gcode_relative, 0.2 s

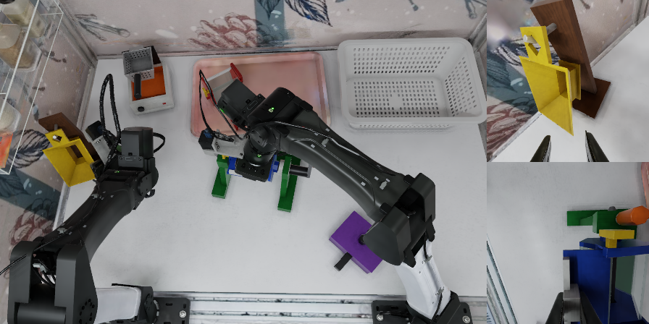R 283 63 183, -4 29 -96, 97 -22 -11, 14. L 327 418 142, 39 79 -47, 75 -57 -34, 32. Camera -11 7 905, 40 8 -91, 2 -100 -8

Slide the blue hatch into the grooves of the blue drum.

T1 G91 G1 X0.0 Y0.0 Z0.0 A0.0 B0.0 C0.0 S0.0
T2 G91 G1 X0.0 Y0.0 Z0.0 A0.0 B0.0 C0.0 S32.1
